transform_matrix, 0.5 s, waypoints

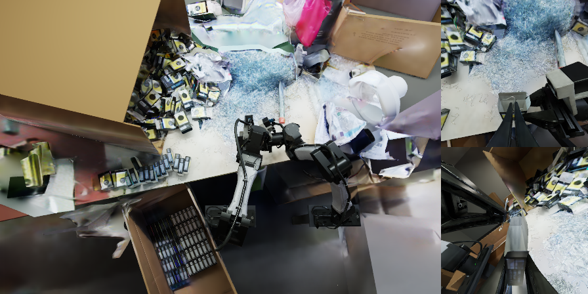R 316 150 115, -11 99 -3, 81 8 -58, 22. L 331 166 180, 64 2 -77, 5 -100 2, 2. Camera -53 281 1437, 26 0 -97, -1 -100 0
right matrix: 0.576 0.810 -0.113 0.316 0.087 0.076 0.993 0.150 0.813 -0.582 -0.026 0.115; gripper: 0.022
left matrix: 0.765 0.050 0.642 0.331 0.052 -0.999 0.016 0.166 0.641 0.021 -0.767 0.180; gripper: 0.002

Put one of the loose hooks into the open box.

right matrix: 0.581 0.805 -0.118 0.316 0.091 0.080 0.993 0.150 0.809 -0.587 -0.027 0.115; gripper: 0.020
left matrix: 0.770 0.092 0.631 0.334 0.072 -0.996 0.056 0.169 0.634 0.002 -0.773 0.160; gripper: 0.000
